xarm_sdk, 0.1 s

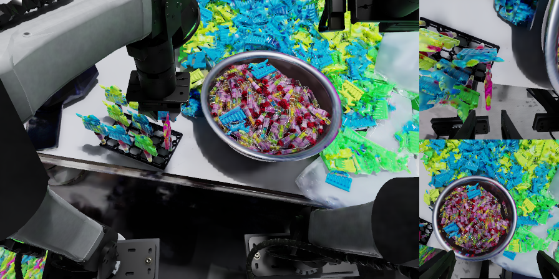R 280 -237 318, 49 0 -87, -1 -100 0, 93. L 240 67 147, 0 0 -100, -6 -100 0, 30. Camera -74 11 585, 51 -5 -86, -5 -100 3
right.set_servo_cartesian([279.7, -236.6, 317.6, -179.8, -29.6, -0.6])
right.set_gripper_position(850)
left.set_servo_cartesian([240.3, 66.8, 147.0, -179.8, -0.2, -3.7])
left.set_gripper_position(271)

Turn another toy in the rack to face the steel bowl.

right.set_servo_cartesian([279.7, -236.5, 317.8, -179.8, -29.6, -0.6])
left.set_servo_cartesian([240.5, 67.3, 145.0, -179.7, -0.3, -3.6])
left.set_gripper_position(273)
